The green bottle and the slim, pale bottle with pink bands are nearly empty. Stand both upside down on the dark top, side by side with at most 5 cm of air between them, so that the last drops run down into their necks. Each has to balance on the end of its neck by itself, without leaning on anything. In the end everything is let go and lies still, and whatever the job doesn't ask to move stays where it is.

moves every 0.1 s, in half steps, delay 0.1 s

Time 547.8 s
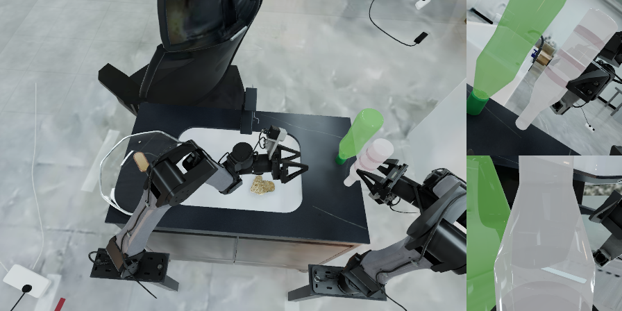C560 R599680345431522569430502429051 L557683351599491506500442418091

L500504500
L500504500
L500504500
L500504500
L500504500
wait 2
R500508500496500498490
R500514500
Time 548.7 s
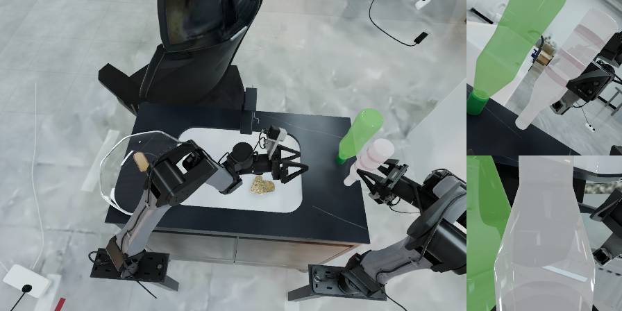C560 R599680345431521569429501429051 L557683351599491506500442418091

R500520500495500497490
R500522500496500495490
R502522501496498495490
R502522501496498495490
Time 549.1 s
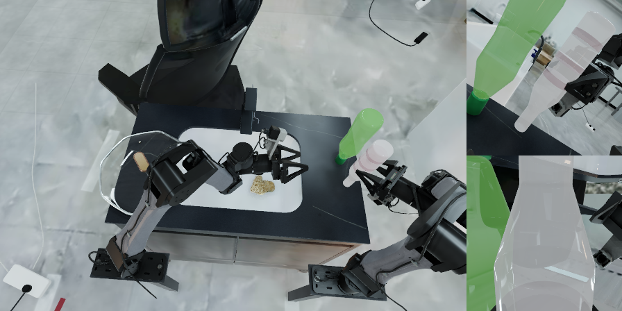C560 R599681345431521570429501430051 L557683351599491506500442418091

R502520501496498495490
R502514501497498492490
R500512500499498493490
R501510498499498493490
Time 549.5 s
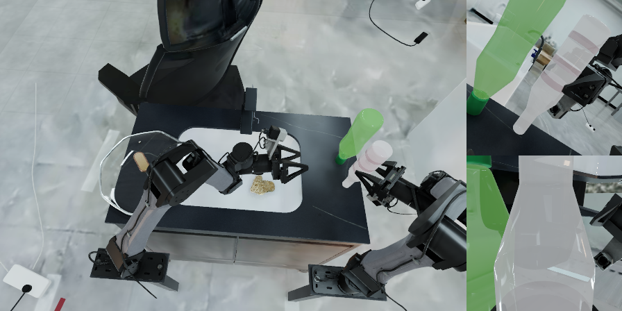C560 R599683345431521569429499430051 L557683351599491506500442418091

R499510497497498494490
R499510497497498494490
R498508499
R500506500
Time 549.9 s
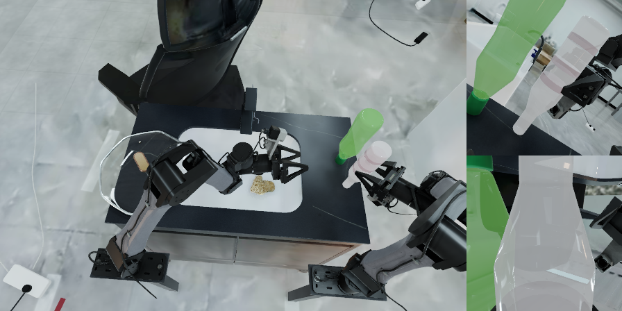C560 R600683345431522569429500429051 L557683351599491506500442418091

hold
hold
hold
hold
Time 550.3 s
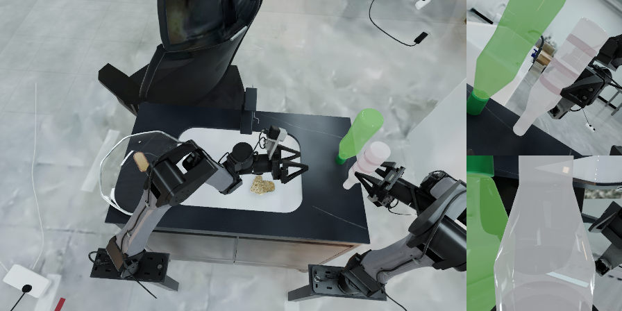C560 R600684345431524569429500429051 L557683351599491506500442418091

hold
R500498500502500501514
R500498500502500501514
R500498500500500500513
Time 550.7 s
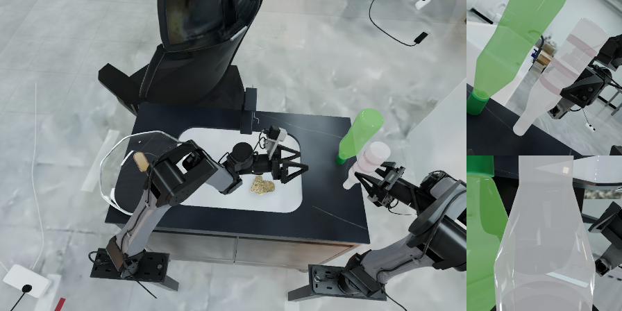C560 R600684345431524569429501429057 L557683351599491506500442418091

hold
hold
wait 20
R500498500502500501528
R500498500502500501528
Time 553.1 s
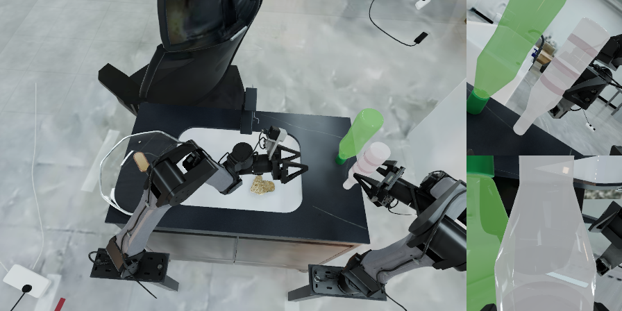C560 R600684345431524569429501429070 L557684351599492506500442418091

R500498500500500500515
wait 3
R502498496500502500500
R505498496
R509496491502506501500
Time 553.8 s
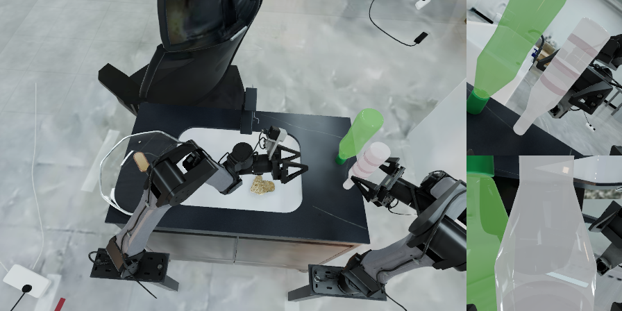C560 R600684345431524569429500429091 L557684351599492506500442418091

R514496487502510501500
R517494480503512499500
R515494476503512499500
R511496470499514502500
